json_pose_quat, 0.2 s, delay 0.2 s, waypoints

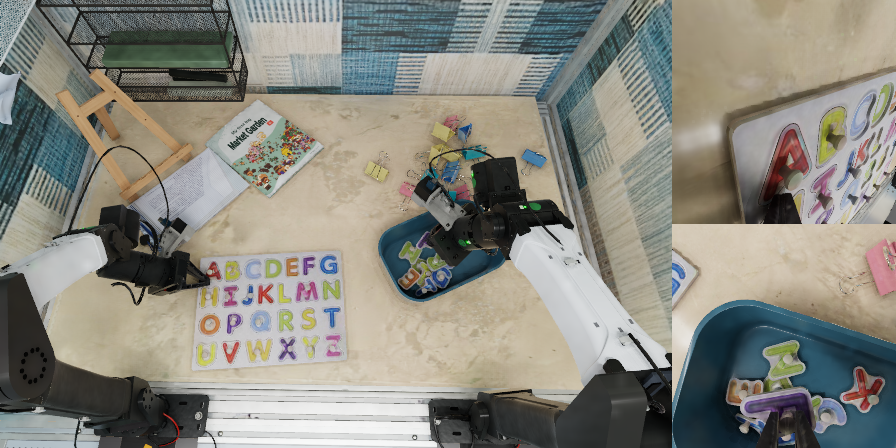R 312 -213 110, 24 36 -90, 69 -72 -10, 8. L 249 244 18, 3 -64 -77, 6 -77 64, 0. Camera 47 -41 791, 40 2 -92, 2 -100 -1
{"right": {"position": [0.312, -0.213, 0.110], "rotation": [0.126, -0.909, -0.353, -0.184], "gripper": 0.008}, "left": {"position": [0.249, 0.244, 0.018], "rotation": [0.341, 0.940, 0.032, 0.004], "gripper": 0.000}}

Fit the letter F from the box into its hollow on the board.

{"right": {"position": [0.307, -0.173, 0.123], "rotation": [0.128, -0.890, -0.407, -0.164], "gripper": 0.000}, "left": {"position": [0.242, 0.251, 0.006], "rotation": [0.310, 0.950, 0.036, -0.009]}}
